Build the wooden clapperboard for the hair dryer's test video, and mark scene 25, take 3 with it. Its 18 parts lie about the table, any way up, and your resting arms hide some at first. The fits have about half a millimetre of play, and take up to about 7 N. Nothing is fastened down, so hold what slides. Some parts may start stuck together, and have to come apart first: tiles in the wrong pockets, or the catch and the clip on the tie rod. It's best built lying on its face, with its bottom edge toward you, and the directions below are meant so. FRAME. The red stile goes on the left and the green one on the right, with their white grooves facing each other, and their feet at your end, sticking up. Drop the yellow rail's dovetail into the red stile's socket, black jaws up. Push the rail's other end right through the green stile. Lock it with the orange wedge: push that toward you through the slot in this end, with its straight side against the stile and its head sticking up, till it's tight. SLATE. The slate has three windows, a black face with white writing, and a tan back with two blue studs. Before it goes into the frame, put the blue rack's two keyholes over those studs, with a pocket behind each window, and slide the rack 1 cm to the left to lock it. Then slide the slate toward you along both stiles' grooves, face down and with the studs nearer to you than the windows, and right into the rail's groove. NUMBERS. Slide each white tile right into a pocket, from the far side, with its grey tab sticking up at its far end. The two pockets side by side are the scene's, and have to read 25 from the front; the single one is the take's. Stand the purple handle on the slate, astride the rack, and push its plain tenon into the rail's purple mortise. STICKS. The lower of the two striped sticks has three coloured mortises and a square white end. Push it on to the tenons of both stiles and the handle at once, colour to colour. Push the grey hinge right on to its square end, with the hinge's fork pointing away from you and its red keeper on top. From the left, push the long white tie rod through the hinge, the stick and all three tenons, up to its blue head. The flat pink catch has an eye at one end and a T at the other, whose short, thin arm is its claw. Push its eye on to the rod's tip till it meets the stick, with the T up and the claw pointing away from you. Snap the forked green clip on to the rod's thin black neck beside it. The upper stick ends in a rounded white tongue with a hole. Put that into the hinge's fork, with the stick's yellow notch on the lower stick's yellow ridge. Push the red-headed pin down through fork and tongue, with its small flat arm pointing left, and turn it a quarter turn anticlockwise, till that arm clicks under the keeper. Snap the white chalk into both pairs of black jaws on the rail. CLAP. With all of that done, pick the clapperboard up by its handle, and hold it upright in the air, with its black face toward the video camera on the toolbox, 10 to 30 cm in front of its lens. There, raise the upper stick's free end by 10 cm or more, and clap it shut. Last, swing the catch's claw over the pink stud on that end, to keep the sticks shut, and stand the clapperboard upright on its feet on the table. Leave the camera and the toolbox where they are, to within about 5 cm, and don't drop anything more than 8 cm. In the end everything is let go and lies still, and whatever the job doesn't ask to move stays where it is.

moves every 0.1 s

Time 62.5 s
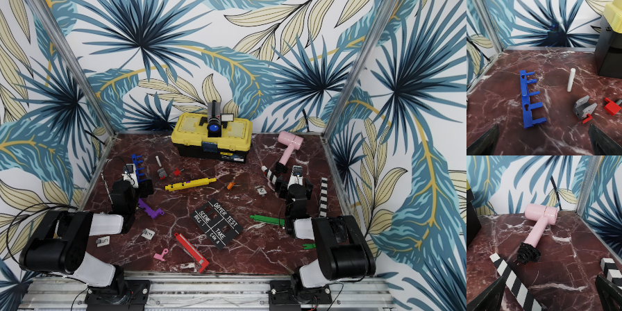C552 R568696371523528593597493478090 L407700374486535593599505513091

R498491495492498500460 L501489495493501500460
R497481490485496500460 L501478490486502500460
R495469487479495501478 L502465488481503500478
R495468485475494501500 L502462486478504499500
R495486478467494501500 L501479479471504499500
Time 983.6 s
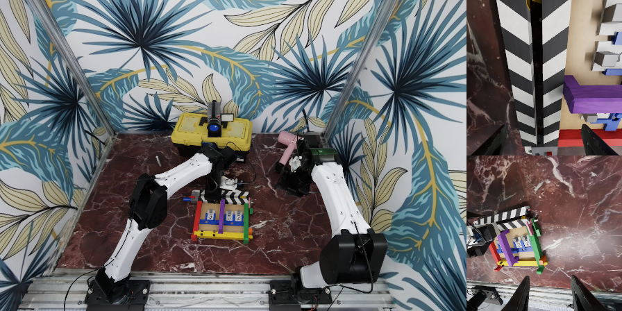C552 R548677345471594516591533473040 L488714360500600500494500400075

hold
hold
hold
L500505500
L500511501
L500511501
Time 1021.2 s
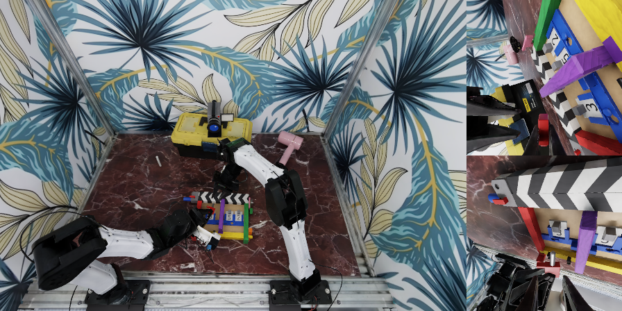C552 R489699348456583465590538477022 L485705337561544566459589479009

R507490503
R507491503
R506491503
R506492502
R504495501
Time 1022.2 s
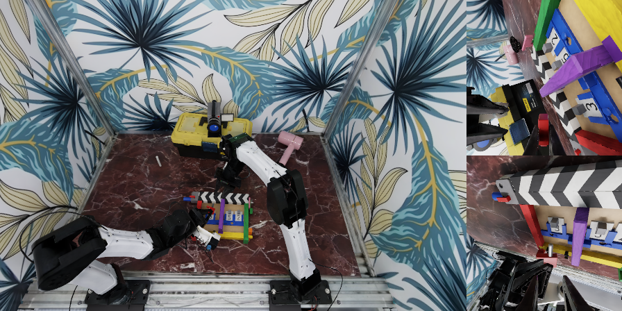C552 R491695349457583465590538478022 L485705337561544566459589479009

hold
hold
hold
hold
hold
R513494501504499502500 L496500506493499502492
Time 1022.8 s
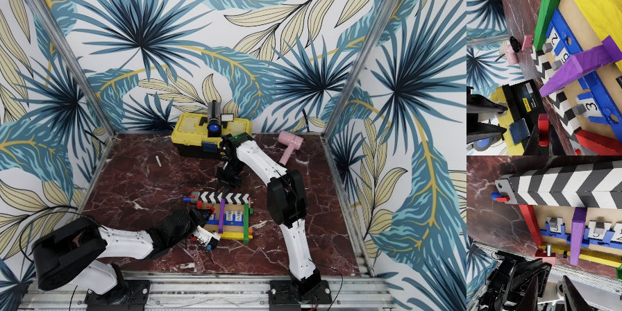C552 R492695349457583465590537479022 L485705337561544566459588479009

R526488502509498503500 L492500512487497503492
R527487501509498502500 L494498512487498503492
R530475502515497504500 L497498510483498502492
R530469503519495505500 L496504507478499503492
R525475500516495504500 L496505504480499502492
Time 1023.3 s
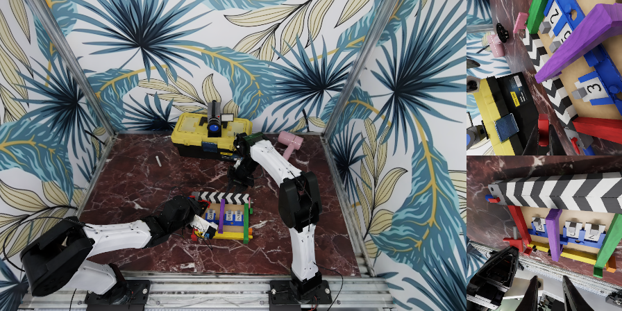C552 R504692350457586472590540483022 L480703345554556563457582463009

R527475500517494503500 L495504504479498501492
R531477502518494503500 L494505502477498501492
R527481499515495502500 L496503502480498500492
R516484500512496502500 L496502505478497499492
R504489500508497502500 L494508503475497500492
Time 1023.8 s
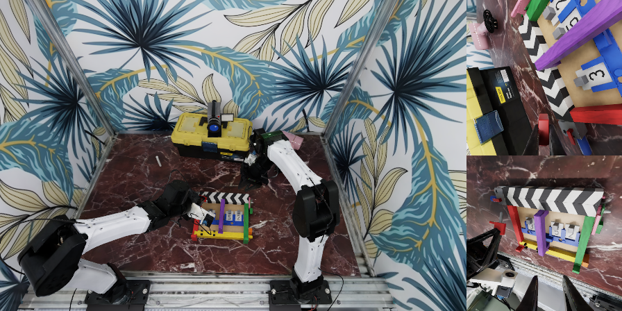C552 R514686351456588482590543492022 L477701349550568553459573445009

R499495499505498501500 L492508506471495499492
R498496498504499501500 L492508506470494499492
R498496498504499501500 L492509503469494498492
R498495498503499501500 L492510501468494497492
R498494498503499501500 L491510500468493496492
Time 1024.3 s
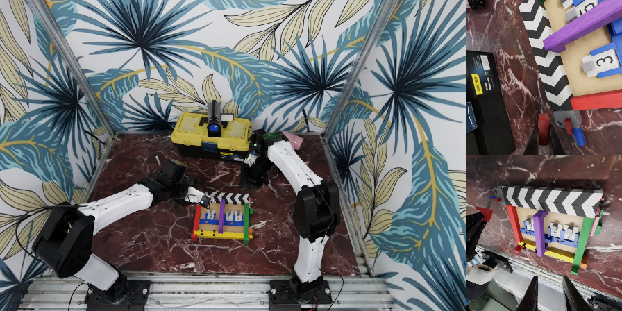C552 R514686351456588483590543494022 L472701357547580538468555423009

R498493499503499502500 L492509499468492496492
R498495499 L493508499468492495492
R499498499 L493506498468492494492
L492506498468491493492
R499502499 L492505498468490493492
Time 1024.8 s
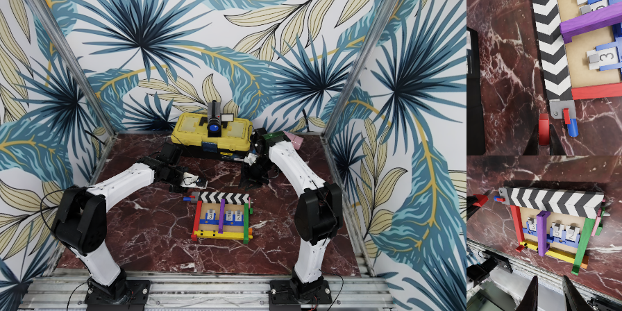C552 R514684351455588486589544496022 L466701364547586519482531407009

R499501499 L494505497469490492492
L496506496470491492492
L498506492475493493492
L502509489481496494492
L505510487485498495492
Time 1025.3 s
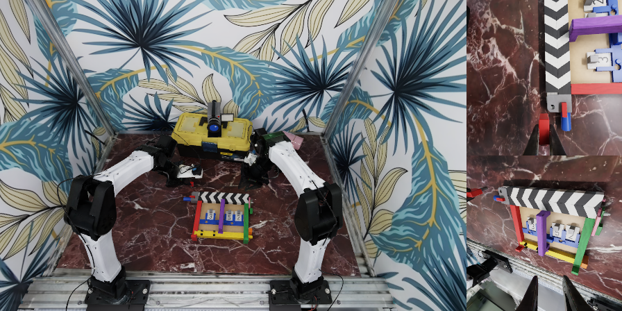C552 R514684351455588485590544496022 L463702366550586506494510401009

L506511490488500496492
L505513492490500497492
L505514494491500497492
L505513495492499496492
L505511495492499496492
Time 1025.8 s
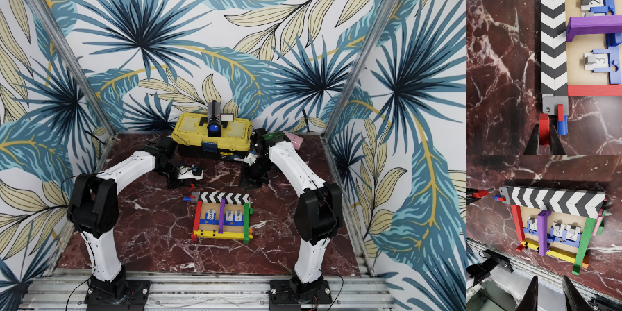C552 R514684350455588485589545496022 L463705366551586502494506400009

L505509495493500497492
L505509493493500497492
L505508493493500497492
L505508493493500497492
L505508493493500497492
L504507493494500498492
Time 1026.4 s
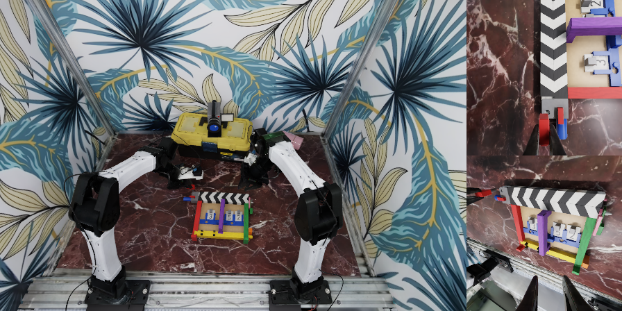C552 R514684350455588485589545496022 L464706365552585500495503400009

L502504495495500499492
L501500496
L501499498
hold
L501498502
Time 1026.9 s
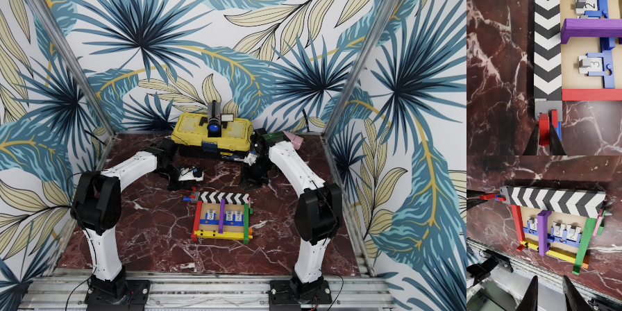C552 R514684350455588485589545496022 L464707364553585496495499400009

L501498502
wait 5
L500502501501501499492
L499504502501501498492
L499505502501501496492
L499507502500502496492
L498506501500502496492
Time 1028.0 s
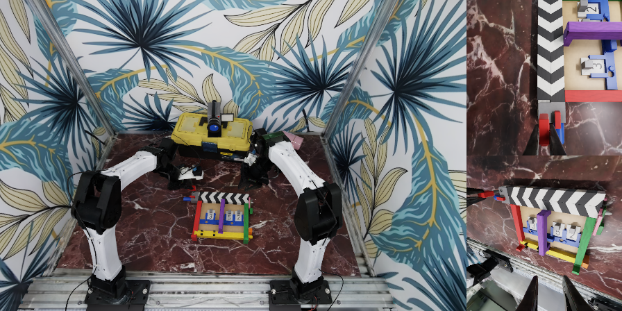C552 R514684350455588485589545495022 L464707365555584497495499400009

L499506499500502498492
L499503499
L499502499
L499502499
L499502499
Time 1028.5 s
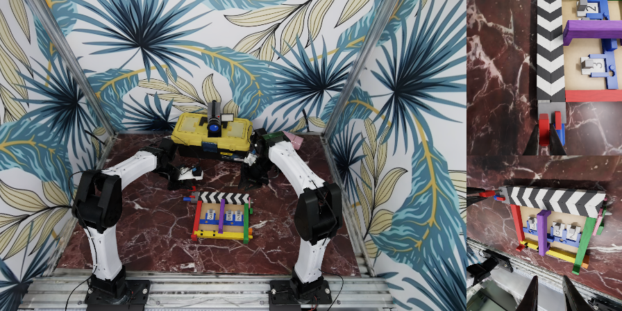C552 R514684350455588485589545495022 L464708365556583496494499400009

L499503499
L499503499
L499502499
hold
hold
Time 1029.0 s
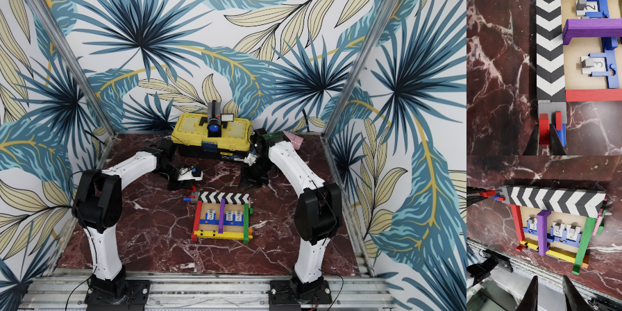C552 R514684350455588485589545495022 L464709365556583496493500400009

hold
L499501499
hold
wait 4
L500499501501499499492
L500498501501498499492
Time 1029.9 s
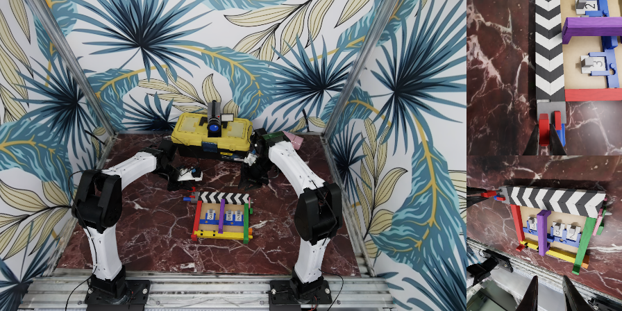C552 R514684350455588485589545495022 L464709365556583496493499400009

L500498501
L500496501
L500495501
L500495501
L500495501
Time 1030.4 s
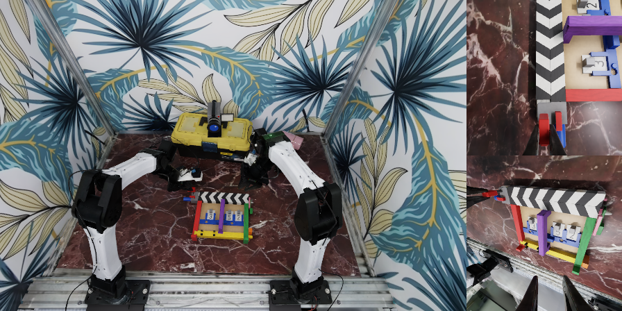C552 R514684350455588485589545495022 L464710365556582496494499400009

L500495501
L500495501
L500496500
hold
hold
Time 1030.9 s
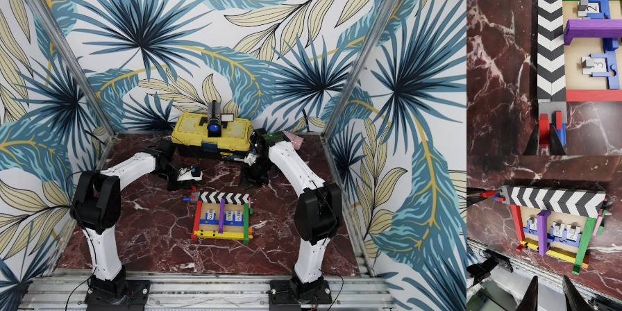C552 R514684350455588485589545495022 L464708365557582498495500400009

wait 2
L500503500
L500504500
L500506500499499500492
L500507500
L500506500
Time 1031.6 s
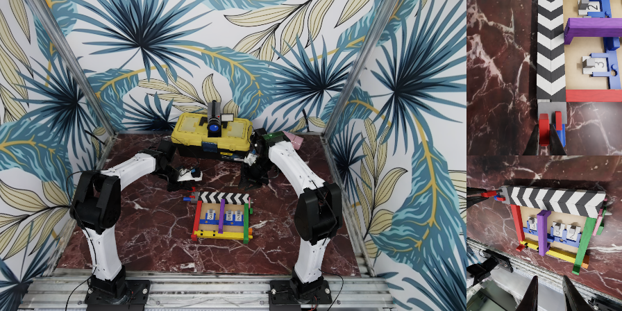C552 R514684350455588485589545495022 L464709365557582498496500400009

L500505500
L500503500
L500503500
L500503500
L500503500
L500503500
L500503500
L500503500
L500503500
L500503500
L500503500
L500503500
L501504499500501501492
L501505499500503500492
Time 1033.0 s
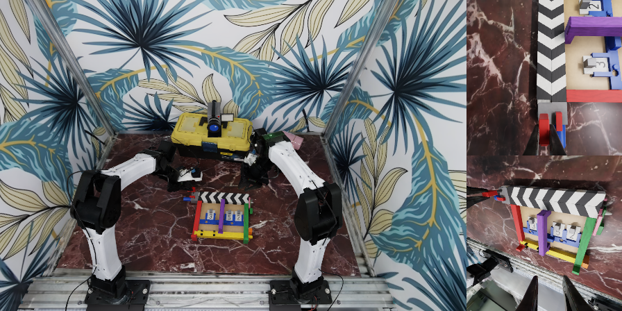C552 R514684350455588485589545495022 L464710365557582498496500400009

L501505499
L501506499
L501505499
L501505499
L501505499
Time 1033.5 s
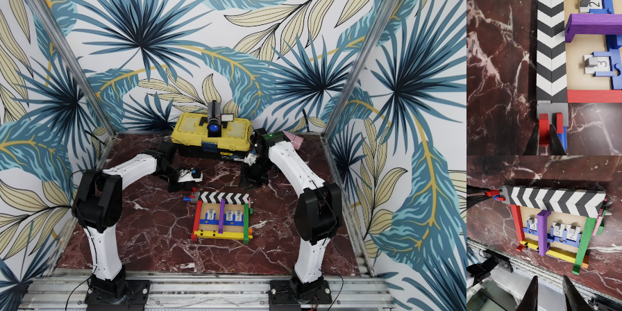C552 R514684350455588485589545495022 L464711365557582497495499400009

L500505499
L500504499
L500503499
L500503499
L500503499
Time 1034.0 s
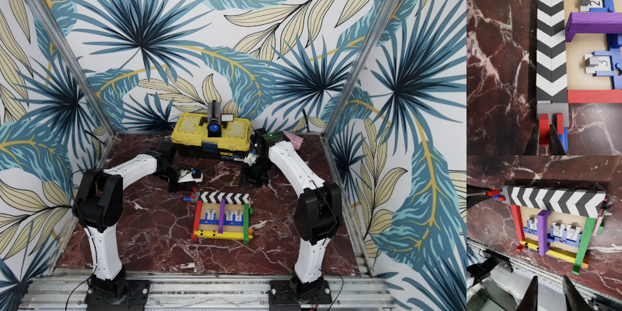C552 R514684350455588485589545495022 L464712365557582497495500400009

L500502499
hold
hold
hold
L500503499
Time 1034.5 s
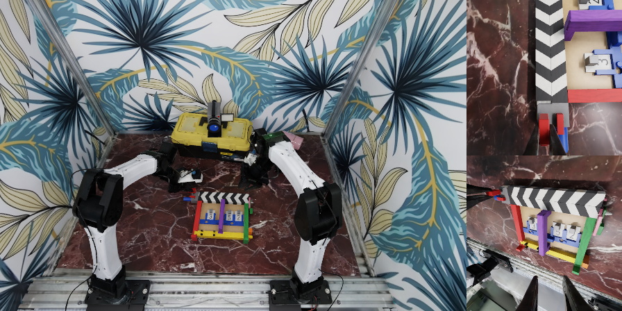C552 R514684350455588485589545495022 L464712365557582497494500400009

L500506500
L501508500
L501509500499500501492
L501509500
L501508500
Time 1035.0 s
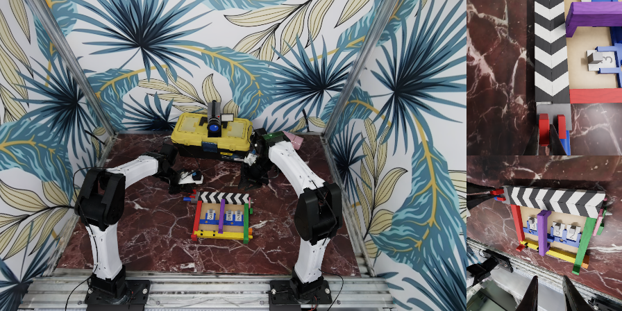C552 R514684350455588485589545495022 L464715365557582496493500400009

L501506500
L501505500
L501505500
L501505500
L501505500
L501505500
L500505500
L500505500
L499504501
L499504501
L498505501
L498505501
L498504501
L499504501500495501492
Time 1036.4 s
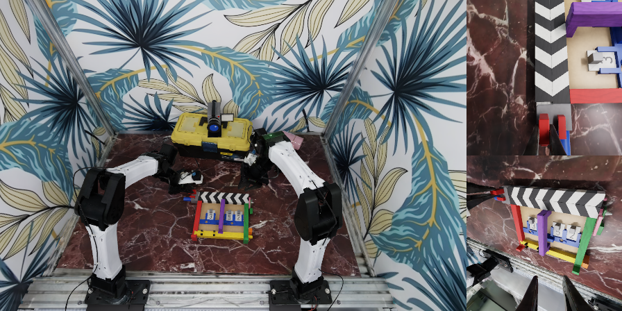C552 R514684350455588485589545495022 L464715365558581496494499400009

L499504501499489501492
L499504501500485502492
L500504501499482502492
L500504501499481503492
L500504501499480504492
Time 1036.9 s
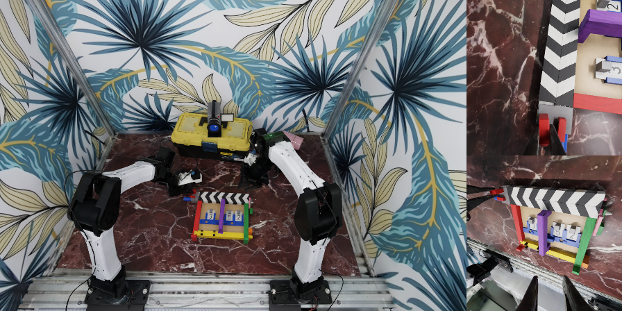C552 R514684350455588485589545495022 L464715365560580506511499401009

L500503501499480504492
L500503501499480503492
L500503501499479503492
L500503501499479503492
L500503501499479503492
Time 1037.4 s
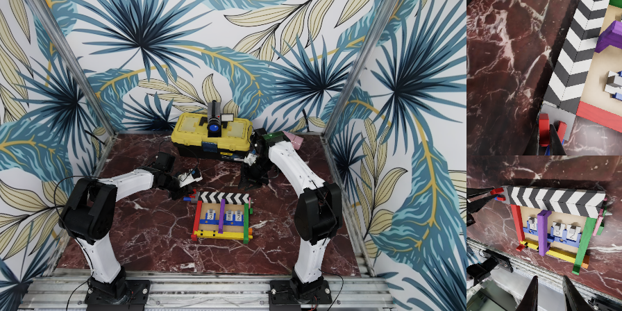C552 R514684350455588485589545495022 L464715365556580519533499406009

L500503502499478503492
L500503501499478503492
L499503501499478503492
L498503501499478502492
L498503500498478502492
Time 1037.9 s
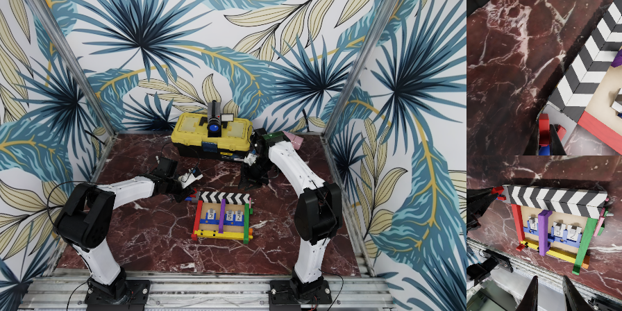C552 R514684350455588485589545495022 L464715365550581531554499416009

L497503500498478502492
L497503500499477502492
L496503499499477502492
L496503499498477502492
L496503499498477502492
